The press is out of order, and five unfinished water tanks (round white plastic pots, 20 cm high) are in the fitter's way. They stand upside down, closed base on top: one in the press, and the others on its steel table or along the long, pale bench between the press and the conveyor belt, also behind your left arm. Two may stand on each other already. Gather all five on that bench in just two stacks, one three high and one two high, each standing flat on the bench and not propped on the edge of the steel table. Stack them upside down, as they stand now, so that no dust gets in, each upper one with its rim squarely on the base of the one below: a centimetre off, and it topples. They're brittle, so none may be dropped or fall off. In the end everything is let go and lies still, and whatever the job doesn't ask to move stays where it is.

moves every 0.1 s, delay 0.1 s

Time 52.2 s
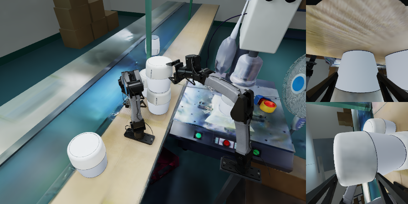C541 R523635485435531569521595476088 L483708490565575514479500598093

R500494497503499501490
R500495497503499501490
R499497497
R499497498
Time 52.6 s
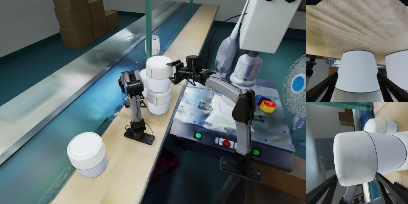C541 R523635484434530569520595478088 L483708490565575514479500598093

R499496498
R499495498
R499495498
R499496498
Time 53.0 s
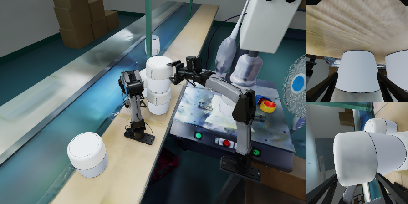C541 R523635484434529569520596478088 L483708490565575514479500598093

R499496498
R499496498
R499498499
hold
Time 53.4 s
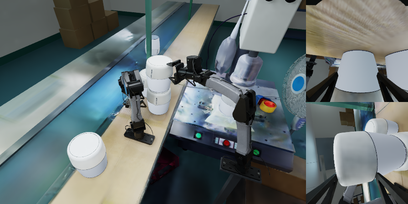C541 R523634484434528569520596480088 L483708490565575514479500598093

hold
hold
hold
R500501500499500500507
R500502500499500501500
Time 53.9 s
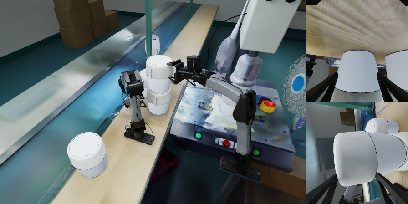C541 R523634484434528569519596480088 L483708490565575514479500598093

R500504500
R500507500
R500507500
R500506500
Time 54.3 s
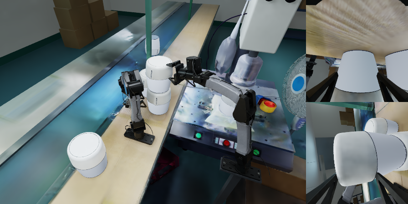C541 R523636483434529569520596479088 L483708490565575514479500598093

R501503499
R501503499499501501500
R501505500
R500507500497501499500
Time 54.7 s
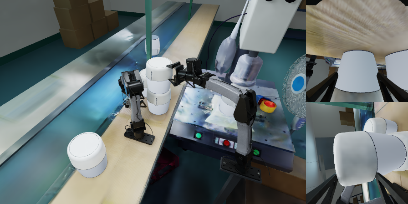C541 R523637483433528569520596480088 L483708490565575514479500598093

R500510500496501499500
R500512500496501498500
R501514500495501498500
R501515500495501497500
R501517500495501497500
R501519500494501497500
R500518500495501496500
R500518500495500496500
R500518500495500496500
R500518500495500496500
R500518500495500496500
R500518500495500496500
R500517500495500496500
R500517500495500496500
R500517500496500496500
R500516500496500497500
R500516500496500497500
R500515500496500497500
R500515500496500497500
R500515500496500497500
R500514500496500497500
R500514500496501497500
R500513500497501497500
R500513500497500497500
R501513499497500497514
R501512499497500498505
R501508499498500499500
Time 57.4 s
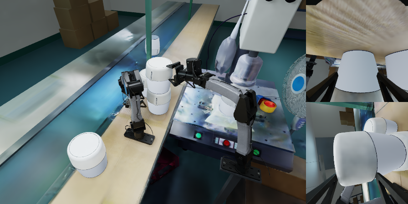C541 R523637483433528569520596480090 L483708490565575514479500598093

R501502499500500500500
R501498499501500501500
R501494499502500502500
R501494499
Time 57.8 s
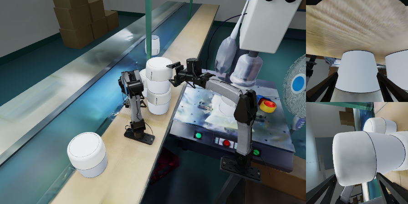C541 R523637483433528569520596480091 L483708490565575514479500598093

R501494500
R501494500
R501494500
R501494499
R501494500
R501494500
R500494500
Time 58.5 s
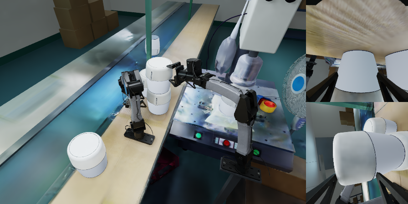C541 R524637483433528569520596480091 L483708490565575514479500598093

R500494500
R500494500
R500495500
R500495500
R500495500
R502498499498500498500 L494501495499497503500
R503502497495499495500 L487501491497494507500
R504498496494500494500 L476499483496487513500
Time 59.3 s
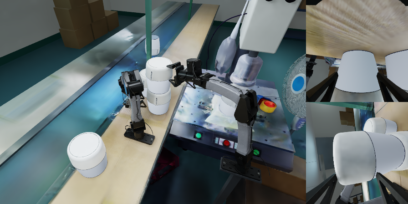C541 R524637483433528569520596480091 L483708490564576514479500598093

R503495497494500494500 L466497475496482518500
R503490498496500495500 L458493470497476523500
R502488500497500497500 L453493467496473525500
R504492498498500497500 L451493465496471525500
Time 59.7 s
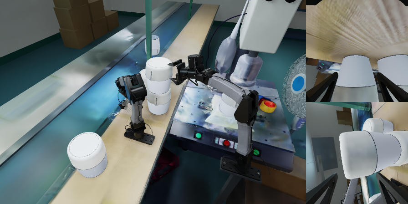C541 R525632480434533568523594476091 L473705484547585524462495592093

R506495497 L451494464496469525500
R509499493498500497500 L453495464496469523500
R513493489 L454494464496468523500
R513488478501499499500 L454493465496469522500
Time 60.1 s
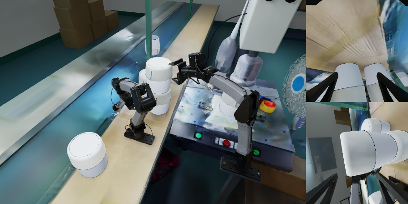C541 R527632479435537567525593473091 L459701476516592537439480577093

R511486468500498498500 L455492465496469521500
R508484450500495497500 L457491464497469520500
R504484436500492496500 L458490464497470520500
R506486424500490495500 L460489462497470520500
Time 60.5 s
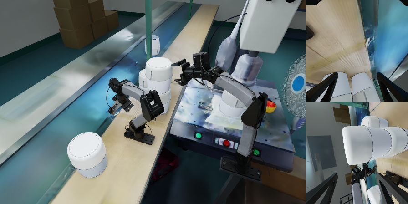C541 R529628467432538563527593474091 L447697466487592537424467556093

R509483420501489496500 L460488461497470520500
R511483420502488497500 L462487459497470521500
R511485421502488497500 L463485458497470521500
R511488422503486498500 L465481457498470523500
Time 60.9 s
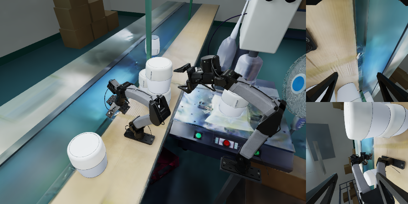C541 R530620438423537552531593479091 L437693455463588529418454534093

R512489424503486498500 L464478456498469524500
R514490426504485499500 L465475455499468525500
R514488427504484501500 L465472454499467526500
R515489433504484502500 L468470451499466527500
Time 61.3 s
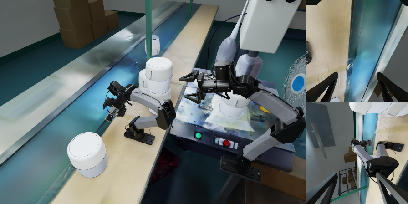C541 R533614408412533535531594488091 L431688443441580514421440511093

R514490439504485502500 L470468449498465528500
R512492453503488502500 L476466445498464528500
R509495464503490501500 L480465443497463528500
R506498476502494500500 L489467441496463527500
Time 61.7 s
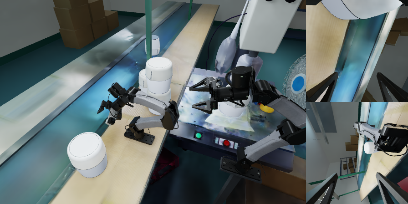C541 R538609385405527515527596497091 L425682429426567491434426489093

R504499482502495500500 L496469440495463526500
R502499488502497500500 L505475441494465524500
R502499492502499500500 L511480442492467521500
R501499494502499500500 L514487451492472517500
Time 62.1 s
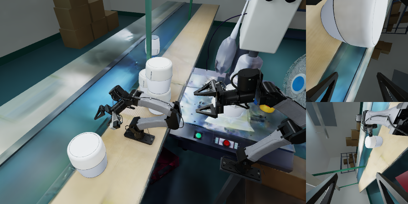C541 R540608377404526507526597500091 L426678413424553463453415474093

R501500496 L514491459492476513500
L510492469493482511500
R499501503 L509493474493485509500
R498501505502503499500 L506492479493488508500
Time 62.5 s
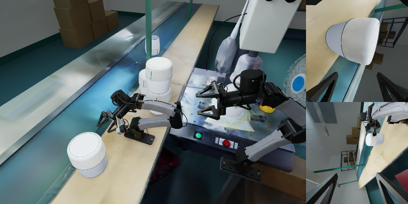C541 R540607374403525504525597501091 L431680402431547445464412470093

R498501505502503499500 L505491483493490507500
R498501505502503499500 L503490486494491507500
R498501505502503499500 L503490487495492507500
R498501504 L502489489495493508500
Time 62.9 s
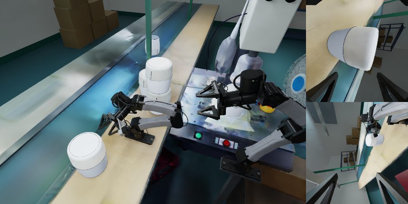C541 R541607374403525505525597501091 L433681399434545440466411470093

R498501503 L501489490496494508500
R498500502 L500488491496495507500
R498500501 L499488492496495507500
R498500500 L498488493496496507500
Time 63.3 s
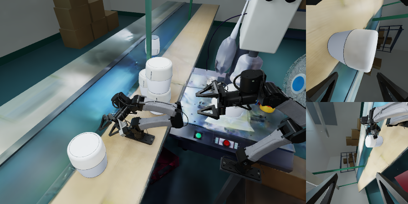C541 R541607375404525507526597502091 L434682398436545438467411470093

R498500500 L498488494496496507500
L498489495497497506500
L498492496498498505500
L498495498498499503500
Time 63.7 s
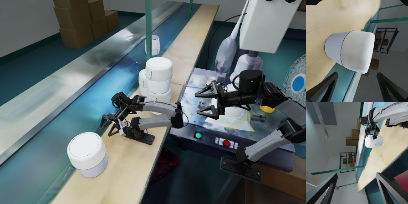C541 R540608375404526507526596502091 L434680397436541435472409471093

R500498500 L499498499
R500498500
R500498500
R500498500
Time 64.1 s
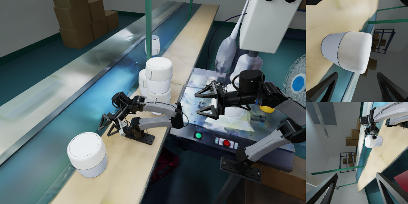C541 R540608375404526507526596502091 L433679396436538434474407472093

R500498500
R501498500 L495500499501500501500
R501498500 L491499498501498502500
R501498500 L486500496501497503500
R500498500 L483503496501497502500
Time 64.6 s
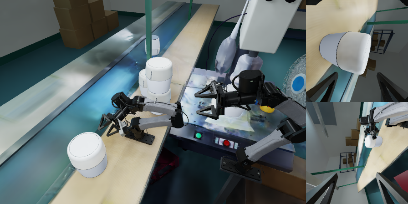C541 R540608375404526507526596502091 L432678396436536433477407472093

R500498500 L484508494500496501500
L484510493499497501500
L488512494
L491513495499499501500
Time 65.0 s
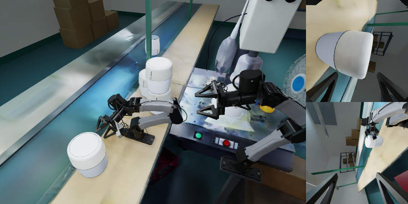C541 R540608375404526507526597502091 L429681394439536429478407472093

L493511498499501501500
L494511500498502501500
L495508500498502502500
L497505500498502503500
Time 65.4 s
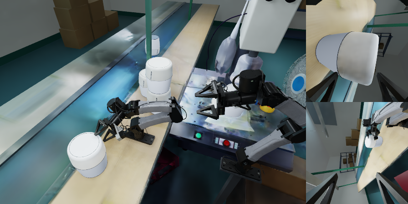C541 R540608375404526507526597502091 L428686392440534428478406474093

L498502500499501503500
L498502500
L499502500
L499501499
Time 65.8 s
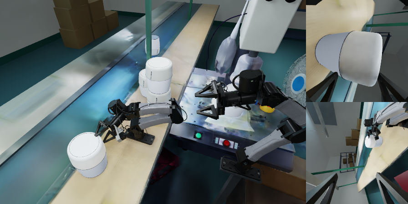C541 R540608375404526507526597502091 L427688392439532428479405475093

hold
hold
hold
hold
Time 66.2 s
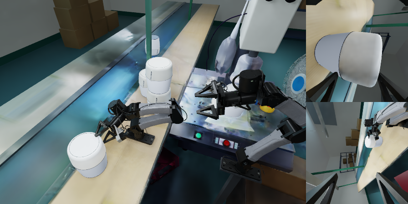C541 R540608375404526507526597502091 L427688392439532427480405476093

L498501501
L498501502
L498501502
L498501502
L499501502
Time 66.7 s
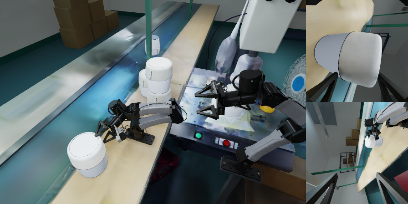C541 R540608375404526507526597502091 L427688392439531427480405476093

hold
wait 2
L499499500498501501500
L498498499497502503500
L498498499496502504500
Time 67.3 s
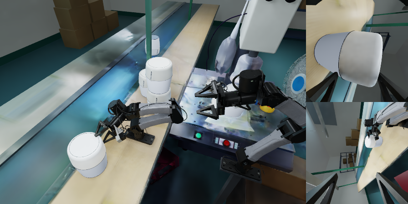C541 R540608375404526507526597502091 L427688392438531428480405476093

L499499498495501503500
L499499498496501502500
L500500498497500502500
L501501498
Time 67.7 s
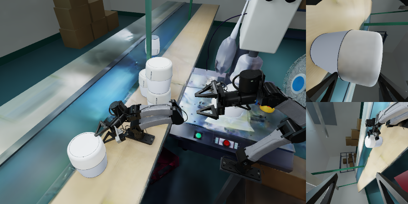C541 R540608375404526507526597502091 L426688392436527428483404479093

L501501498
L501501498
L502501499
L502501499
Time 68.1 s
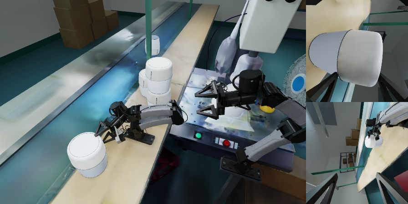C541 R540608375404526507526597502091 L426688392436525428484403480093

L502501499
L501501499
L501501499
L501501499
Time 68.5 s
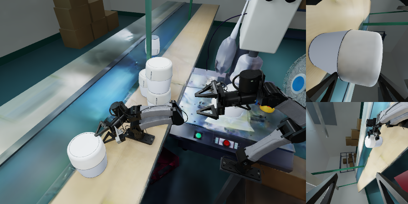C541 R540608375404526507526597502091 L426688392435525428485403480093

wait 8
L501501499499499499494
L501501499499499499494
L501501499500499499493
L500503499
L500503499500500499494
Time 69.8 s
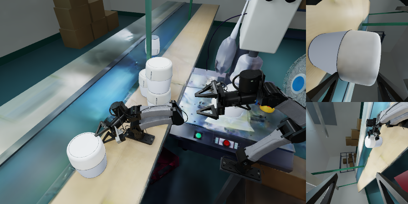C541 R540608375404526507526597502091 L426688392436524427485403481088

L500503499500500498494
L500503499500500498490
L500503500
L500503500
